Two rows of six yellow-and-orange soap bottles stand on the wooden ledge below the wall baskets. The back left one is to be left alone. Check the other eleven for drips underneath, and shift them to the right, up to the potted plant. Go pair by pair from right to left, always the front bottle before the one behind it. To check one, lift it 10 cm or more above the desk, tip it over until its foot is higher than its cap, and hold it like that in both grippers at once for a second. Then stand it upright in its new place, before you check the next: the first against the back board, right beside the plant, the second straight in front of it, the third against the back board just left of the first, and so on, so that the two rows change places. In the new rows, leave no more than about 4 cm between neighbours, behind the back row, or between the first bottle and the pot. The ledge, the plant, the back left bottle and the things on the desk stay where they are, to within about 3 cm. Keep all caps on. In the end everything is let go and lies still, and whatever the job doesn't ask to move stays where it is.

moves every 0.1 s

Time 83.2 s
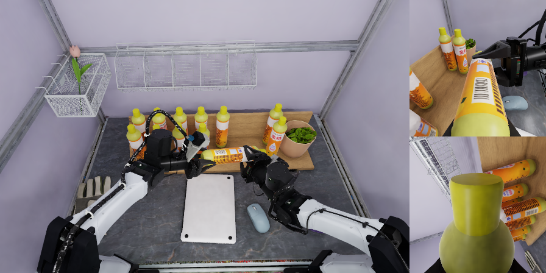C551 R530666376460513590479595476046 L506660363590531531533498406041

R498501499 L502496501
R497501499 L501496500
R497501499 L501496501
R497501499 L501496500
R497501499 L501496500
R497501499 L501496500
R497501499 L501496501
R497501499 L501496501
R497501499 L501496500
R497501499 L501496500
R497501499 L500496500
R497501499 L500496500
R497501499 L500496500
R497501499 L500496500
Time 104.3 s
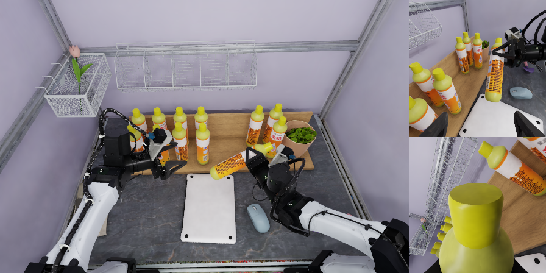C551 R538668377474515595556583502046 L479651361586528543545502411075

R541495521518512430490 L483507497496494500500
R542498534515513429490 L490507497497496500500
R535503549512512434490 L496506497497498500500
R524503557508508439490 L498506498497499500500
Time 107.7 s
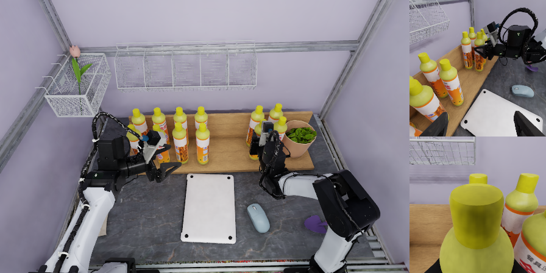C551 R552679409498510600600500502046 L475652360583530547549499413075

R500510501500501500522
R500503501501501500520
R500514500496500498500
R499525498491500496500
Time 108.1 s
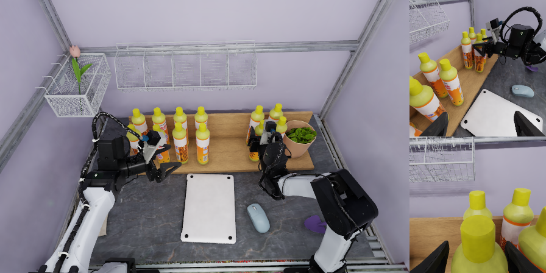C551 R552672409498499600600504502066 L475652360583530547549499413075

R499531495488500495500
R500532479488500495500
R501532463488500495500
R492530456488498495500
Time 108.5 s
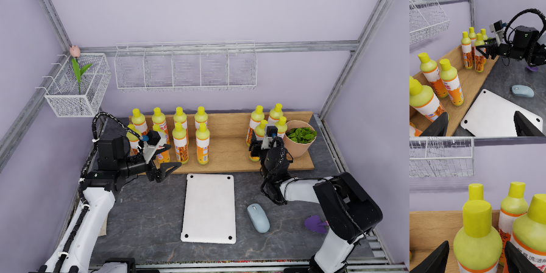C551 R553674403497501600600503503066 L475652360583530547549499413075

R481523460490496496500
R460522472490491496507
R444528478489487494507
R430532482488483493500
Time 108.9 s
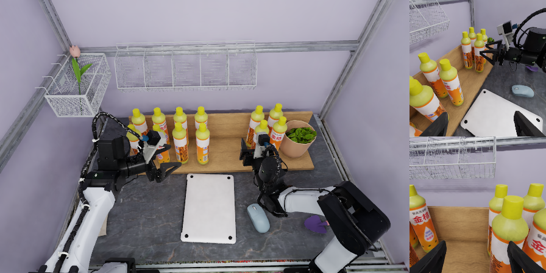C551 R539671394486499599599505514073 L475652360583530547549499413075

R423532485488482492500
R420535488487481491500
R419540487486480489500
R430543488486482488500
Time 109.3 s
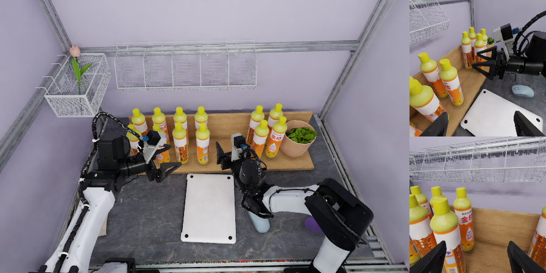C551 R514669390467497594594505533073 L475652360583530547549499413075

R441544489486484488500
R463545493487490488500
R479544496487494488500
R489544497487497488500
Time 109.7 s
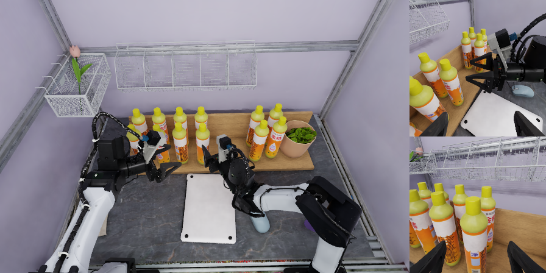C551 R504669388458498591591505542073 L475652360583530547549499413075

R492543498488498488500
R493542498488498489500
R493541498488498489500
R493541498488498489500
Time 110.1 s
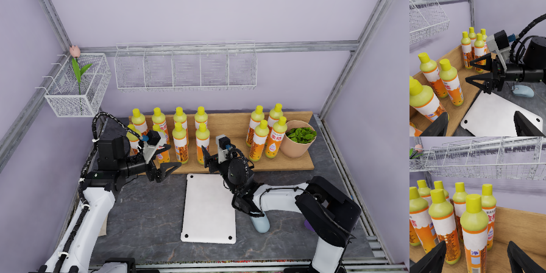C551 R503671388457500590590504543073 L475652360583530547549499413075

R494539497489498489500
R496532497491499491500
R499523498493499493500
R501516499495500495500
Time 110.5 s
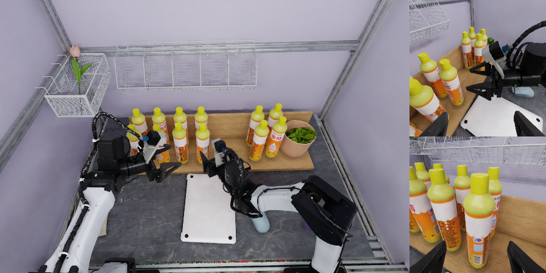C551 R502678387456509589590501544073 L475652360583530547549499413075

R501510500497500497500
R501505500
R501502500
hold
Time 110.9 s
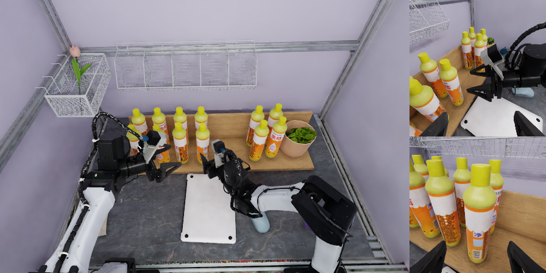C551 R502680387456512589590500544073 L475652360583530547549499413075

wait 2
R499500504
R497500507
R490500521500502500500
R484499534500504501500
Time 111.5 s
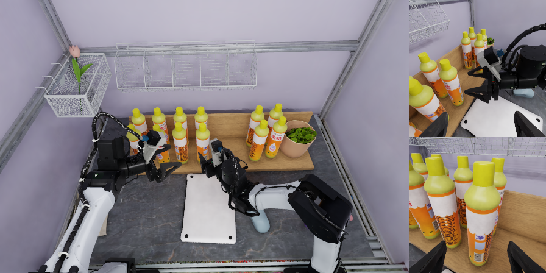C551 R499681390456512589590500544073 L475652360583530547549499413075

R481499545500505501500
R485503549500506500500
R493505538499505499500
R497506525498504498500
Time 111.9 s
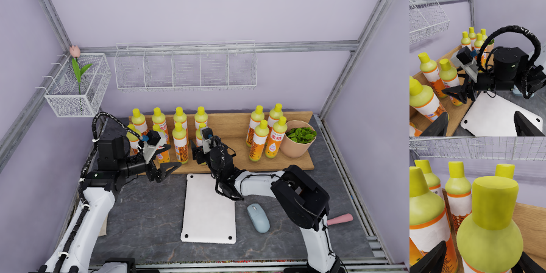C551 R492681403460511591591501540073 L475652360583530547549499413075

R501504512498502498500
R502502506
R504502505
R504502504
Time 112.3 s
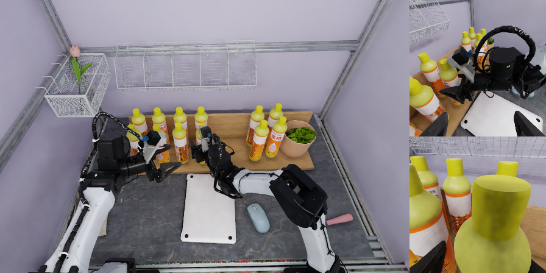C551 R492681404460512591592500540073 L475652360583530547549499413075

R504501504500502500460
R504501504500502500460
R502501503500501500460
R502501502500500500460
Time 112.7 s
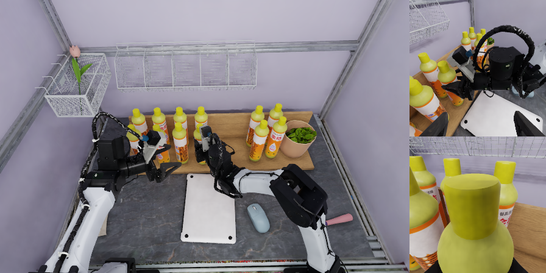C551 R492681405461512591592500540046 L475652360583530547549499413075

R501501502500500500460
R501501502500500500460
R501501502
R501500501
